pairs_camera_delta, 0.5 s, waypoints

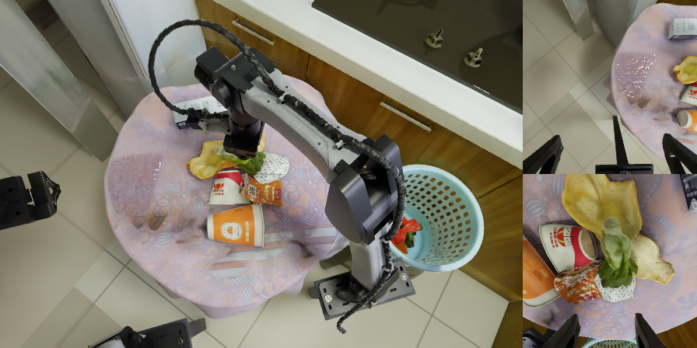R -33 -61 730, -2 35 94, 21 -91 35, 50. L -367 36 525, -11 -10 99, 97 -24 8, 93. Camera 806, 0 -34 -94

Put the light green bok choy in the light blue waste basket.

R: position x=-68 y=-22 z=+4 rotation rx=+2.3 ry=-3.1 rz=-7.6 grip=-1 | L: position x=+0 y=+0 z=+0
